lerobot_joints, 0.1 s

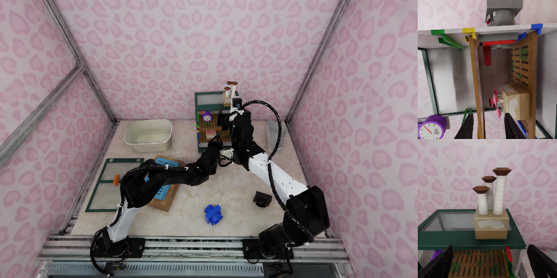R joints 26 83 66 17 21 0, 456 -154 359, 100 8 -1, 8 -100 0, 87. L joints -53 126 81 40 -42 89, 445 -102 173, 98 -19 -9, -8 6 -99, 36. Camera -145 -62 880, 64 0 -77, 1 -100 0
{"right_j1.pos": 25.7, "right_j2.pos": 83.4, "right_j3.pos": 66.2, "right_j4.pos": 17.4, "right_j5.pos": 20.8, "right_j6.pos": -0.2, "right_grip.pos": 95, "left_j1.pos": -53.4, "left_j2.pos": 125.9, "left_j3.pos": 80.9, "left_j4.pos": 39.6, "left_j5.pos": -41.6, "left_j6.pos": 89.1, "left_grip.pos": 39}

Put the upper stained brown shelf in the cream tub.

{"right_j1.pos": 25.7, "right_j2.pos": 83.4, "right_j3.pos": 66.2, "right_j4.pos": 17.4, "right_j5.pos": 20.8, "right_j6.pos": -0.2, "right_grip.pos": 96, "left_j1.pos": -52.4, "left_j2.pos": 128.6, "left_j3.pos": 84.0, "left_j4.pos": 45.0, "left_j5.pos": -41.7, "left_j6.pos": 90.7, "left_grip.pos": 38}
